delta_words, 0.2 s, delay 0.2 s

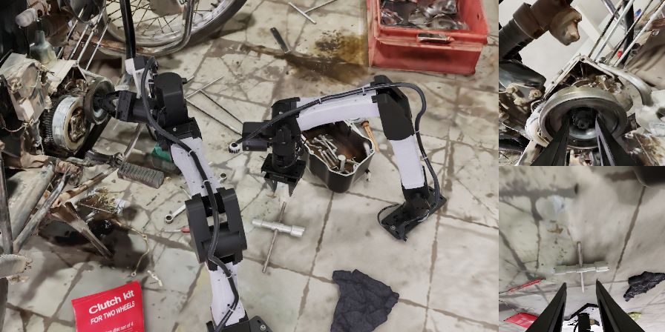R 87 1158 897, 3 99 -11, 94 -7 -34, 38. L -327 864 920, -95 2 30, 22 73 65, 33. Camera 1261, 0 76 65, 100 0 0

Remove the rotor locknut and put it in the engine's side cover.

R right 26 up 84 away 122 tipaway 1 cw 20 tipleft 2 open 1 L close 1
